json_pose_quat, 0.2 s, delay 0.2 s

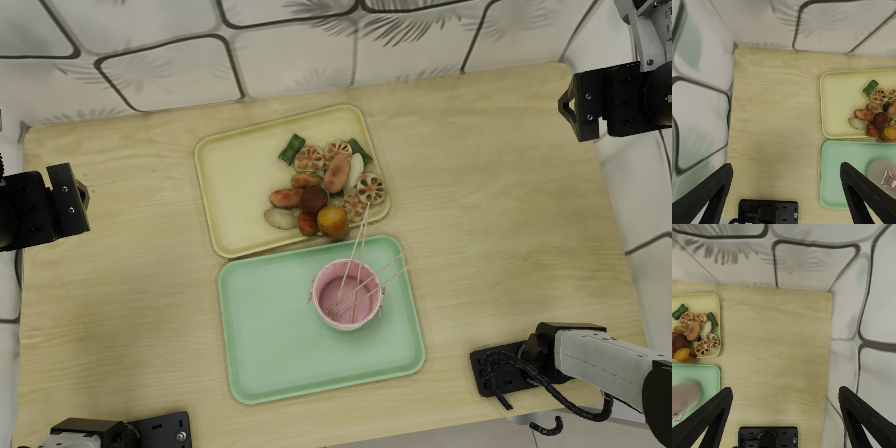R 280 -366 308, 49 -1 -87, 1 -100 2, 94. L 279 270 298, 47 2 -88, 3 -100 0, 94. Camera 55 -13 792, 27 -5 -96, -19 -98 0
{"right": {"position": [0.280, -0.366, 0.308], "rotation": [0.006, 0.967, 0.008, 0.256], "gripper": 0.094}, "left": {"position": [0.279, 0.270, 0.298], "rotation": [0.006, -0.971, -0.016, -0.240], "gripper": 0.094}}

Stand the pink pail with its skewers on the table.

{"right": {"position": [0.259, -0.323, 0.299], "rotation": [-0.001, 0.969, 0.042, 0.244]}}
